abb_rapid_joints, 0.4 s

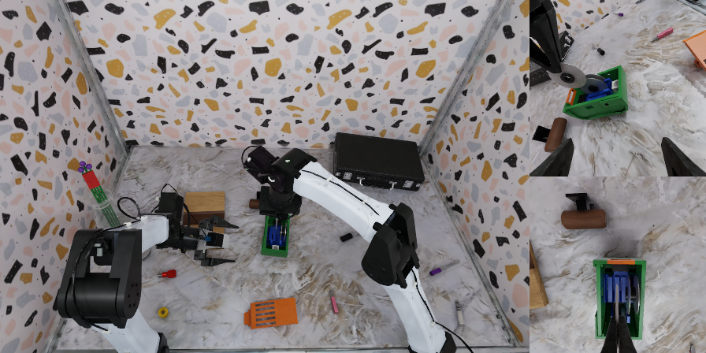R joints 47 131 130 -77 11 51, 362 21 142, 27 -1 -96, -11 -99 -2, 2. L joints -2 96 47 -28 65 102, 288 145 97, 8 -91 -40, -90 10 -42, 84. Camera -136 88 848, 66 -4 -75, -2 -100 3
T_ROB_R: MoveAbsJ [47.5,131.1,129.6,-77.4,11.3,51.4], vmax, fine, tool0;
T_ROB_R: g_MoveTo 1.7;
T_ROB_L: MoveAbsJ [-1.7,95.8,47.1,-27.8,64.6,101.7], vmax, fine, tool0;
T_ROB_L: g_MoveTo 83.5;

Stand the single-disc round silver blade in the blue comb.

T_ROB_R: MoveAbsJ [47.6,132.0,130.2,-78.6,12.1,51.8], vmax, fine, tool0;
T_ROB_R: g_MoveTo 0.0;
T_ROB_L: MoveAbsJ [-1.3,97.4,45.0,-26.5,65.0,101.3], vmax, fine, tool0;
T_ROB_L: g_MoveTo 84.6;
